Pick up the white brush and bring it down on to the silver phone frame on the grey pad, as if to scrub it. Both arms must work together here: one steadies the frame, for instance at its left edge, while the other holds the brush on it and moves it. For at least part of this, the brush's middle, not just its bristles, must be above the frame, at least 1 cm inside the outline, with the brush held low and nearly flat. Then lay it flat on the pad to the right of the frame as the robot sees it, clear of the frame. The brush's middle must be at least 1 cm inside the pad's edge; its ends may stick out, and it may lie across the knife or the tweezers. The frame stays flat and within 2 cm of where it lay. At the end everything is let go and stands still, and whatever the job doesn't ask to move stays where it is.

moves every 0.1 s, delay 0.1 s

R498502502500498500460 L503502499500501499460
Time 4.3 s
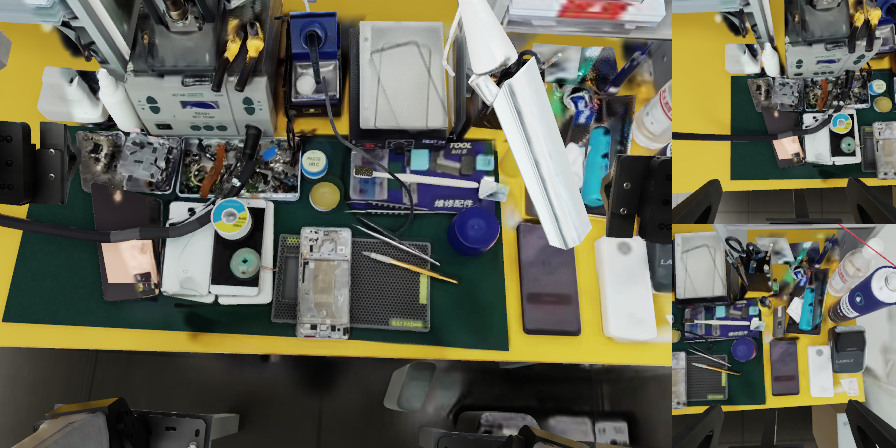C573 R573621300505587550600497494092 L426624307502589546600502493092

R496505503499495500460 L506504498500501498460
R493510508498489500460 L512509495499502496460
R489515512497484501470 L518512493500503495460
R483520517496478501481 L527513489501505492460
R479523520496474502495 L532514487502505490478
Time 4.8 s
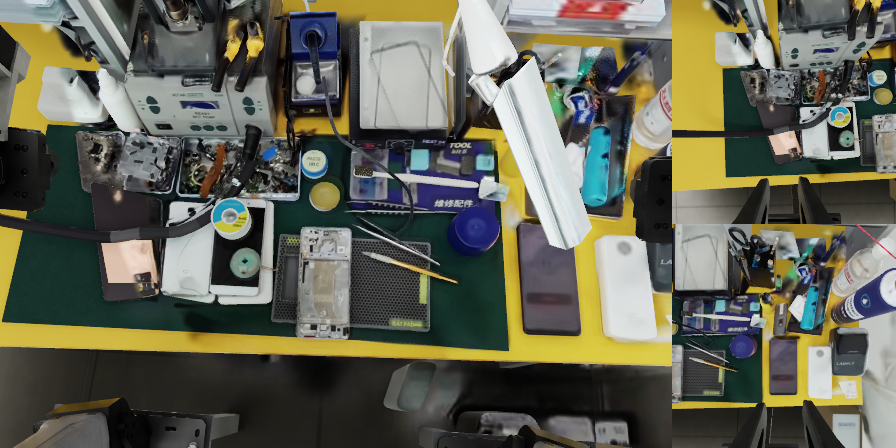C573 R572624301503588547600496501026 L429630305504591542600500491013

R476523520497471502500 L537515487502506487500
R477522520497471502500 L539517488502506486500
R481515515499477502500 L530511493502504488500
R480515515499477502500 L531511493502503488500
R479516514498476502500 L534512492502504487500
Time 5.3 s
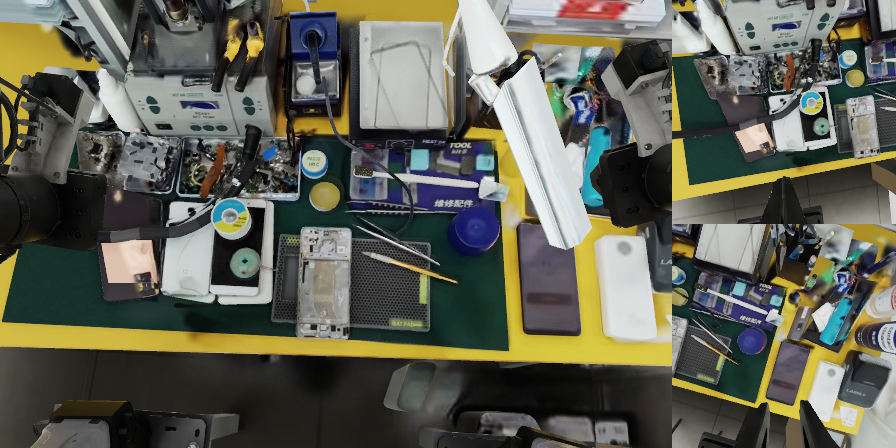C573 R566633308489591539595497532024 L440639299517591538598489483000

R481514512498479502500 L530510492502503488500
R481517513497478502500 L531510491501503487500
R480517513498477502500 L533512492502504486500
R481513511499480502500 L529510492501504488500
R480514512498479502500 L531511491501504487500
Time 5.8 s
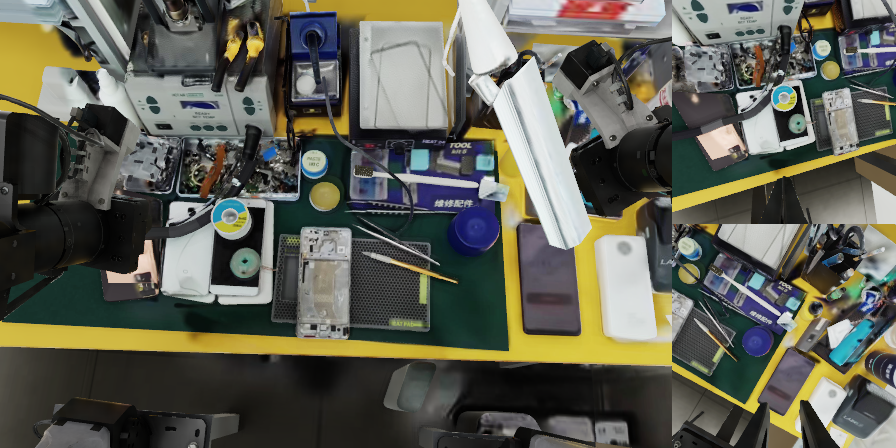C573 R561640312482593532585499552024 L450646294528590535595479477000

R480515513498477502500 L534511492501504486500
R482512511498480502500 L530509492501503488500
R481511513499479502500 L531509492500503487500
R480509515500477501500 L534510492501503486500
R482505513501481502500 L529509492501503488500
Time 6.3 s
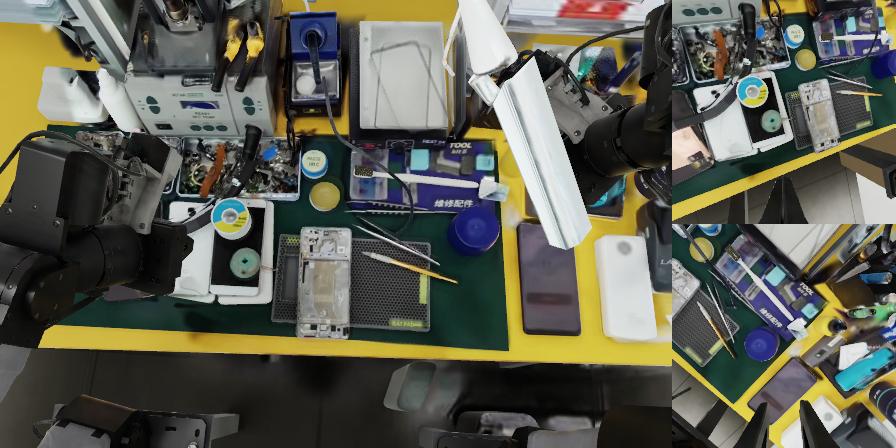C573 R557648316478595522571501570024 L460653291538587531591470473000

R481509513499479501500 L532510491500503487500
R481511513498478501500 L534510493500503485500
R483507511499481501500 L530508493500503487500
R482512510498479501500 L531509492500503486500
R481513510497477500500 L534510493501504485500
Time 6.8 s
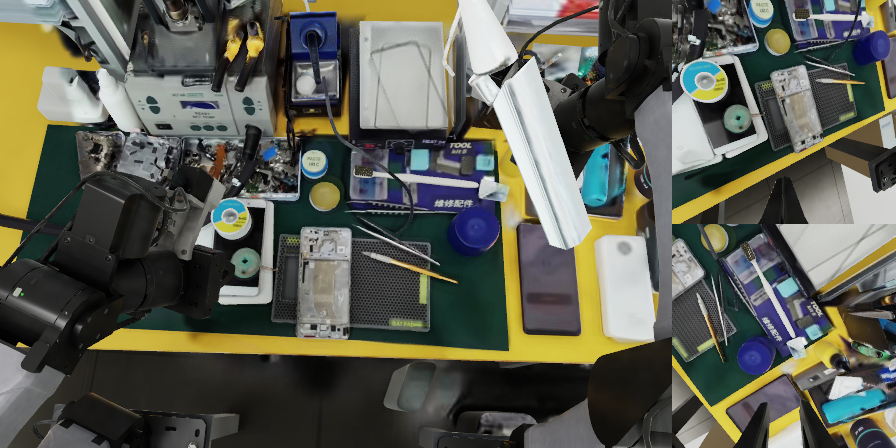C573 R551654322475596514552501586024 L470662286549584526586459469000

R484509508498481501500 L528507494501503487500
R483513507496479500500 L528508495501503488500
R484515505496478499500 L529510498501502487500
R480522510496474497500 L530518495501503488500
R478530509494472496500 L528521496500502489500
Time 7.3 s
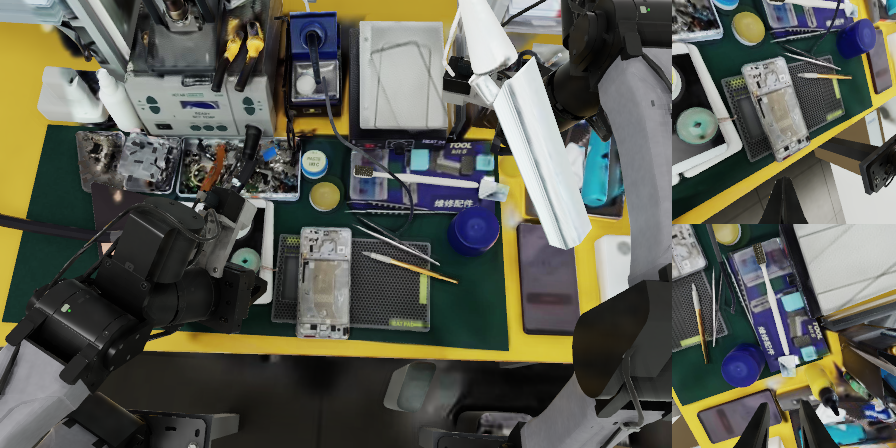C573 R546660328475596508531500595024 L478671282556580522581452466000

R482536505495479497500 L524517500501501490500
R487539501496486499500 L521514503501501491500
R491538498497492500500 L518510504502500492500
R494538497497495500500 L516508504502501493500
R494535498497496500500 L513506503502501494500
